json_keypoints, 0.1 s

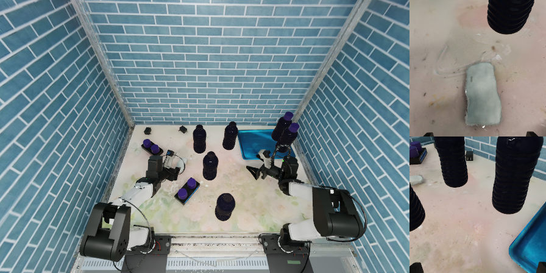R 355 -206 122, 66 69 -30, 72 -69 0, 93. L 344 223 90, 72 -31 -63, -39 -92 1, 72. Camera -115 70 882, 65 -2 -76, -1 -100 2
{"right": {"points": [275.5, -288.6, 157.3, 313.8, -166.6, 121.7, 395.8, -245.0, 121.8]}, "left": {"points": [257.6, 259.5, 164.7, 325.9, 180.4, 90.0, 361.4, 265.1, 89.1]}}

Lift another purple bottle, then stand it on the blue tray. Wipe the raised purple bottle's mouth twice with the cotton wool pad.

{"right": {"points": [271.2, -256.1, 146.1, 287.4, -128.4, 113.0, 382.4, -191.9, 111.9]}, "left": {"points": [257.7, 259.5, 164.8, 325.9, 180.3, 90.1, 361.4, 265.2, 89.2]}}
